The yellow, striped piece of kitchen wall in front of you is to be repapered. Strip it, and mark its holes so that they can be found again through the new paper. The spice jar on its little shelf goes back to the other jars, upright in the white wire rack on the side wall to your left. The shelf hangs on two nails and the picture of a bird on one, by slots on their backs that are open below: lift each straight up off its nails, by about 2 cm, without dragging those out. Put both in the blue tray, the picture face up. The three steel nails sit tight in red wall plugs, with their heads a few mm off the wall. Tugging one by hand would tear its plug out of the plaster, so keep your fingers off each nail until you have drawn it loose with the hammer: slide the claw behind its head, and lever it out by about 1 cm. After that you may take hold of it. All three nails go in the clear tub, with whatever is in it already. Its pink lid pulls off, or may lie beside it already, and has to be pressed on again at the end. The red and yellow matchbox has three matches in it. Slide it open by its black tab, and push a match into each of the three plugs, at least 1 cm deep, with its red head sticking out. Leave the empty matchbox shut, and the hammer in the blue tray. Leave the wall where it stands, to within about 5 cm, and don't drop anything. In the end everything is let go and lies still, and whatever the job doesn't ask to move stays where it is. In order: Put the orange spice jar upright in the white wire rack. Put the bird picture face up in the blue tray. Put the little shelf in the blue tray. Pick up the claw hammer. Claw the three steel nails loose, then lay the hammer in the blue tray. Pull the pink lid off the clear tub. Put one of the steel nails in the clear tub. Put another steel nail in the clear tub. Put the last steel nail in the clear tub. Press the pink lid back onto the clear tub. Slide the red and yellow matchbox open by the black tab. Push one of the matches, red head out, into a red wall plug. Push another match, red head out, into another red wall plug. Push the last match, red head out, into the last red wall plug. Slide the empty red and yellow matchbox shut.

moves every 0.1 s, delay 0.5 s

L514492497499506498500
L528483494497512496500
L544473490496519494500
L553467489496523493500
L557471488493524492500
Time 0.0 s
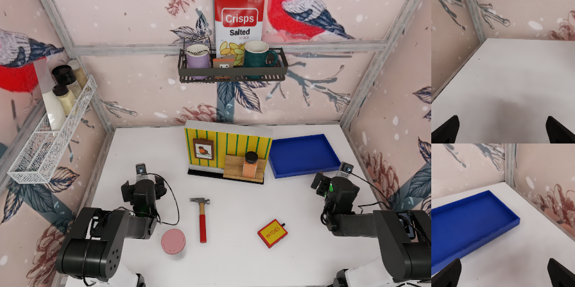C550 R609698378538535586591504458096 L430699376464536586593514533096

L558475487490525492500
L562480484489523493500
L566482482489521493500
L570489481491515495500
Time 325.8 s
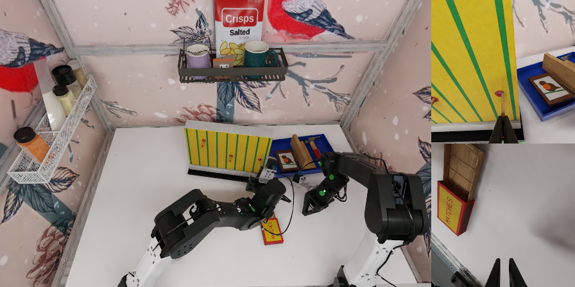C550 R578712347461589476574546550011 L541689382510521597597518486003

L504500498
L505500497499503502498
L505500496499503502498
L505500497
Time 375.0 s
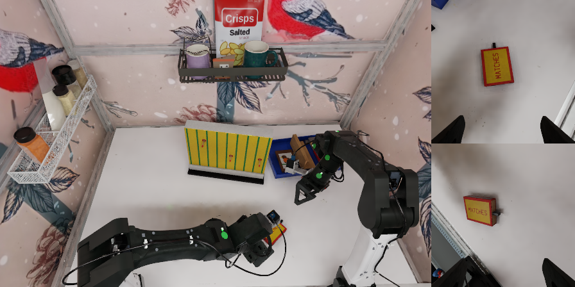C550 R573697353463588471565547560084 L534697320549580535556501417084

R500499498 L501497501
R500499498 L501497500
R500499498 L502497500
R500499498 L501497500
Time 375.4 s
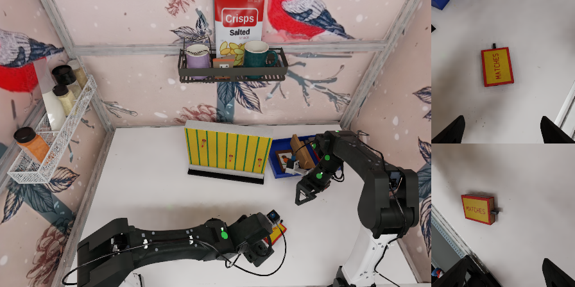C550 R574697353464589471566546560084 L534697320549580535556501417084

R500499498 L501498501
L501498501
L501498501
R500498500 L501498500
L501498500
L501498500
L501498501
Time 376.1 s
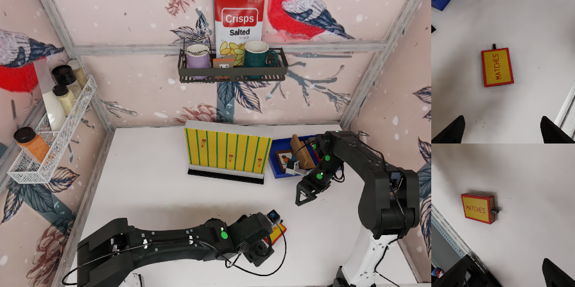C550 R574697353465589471566546560084 L534696320550579535556501417084

done
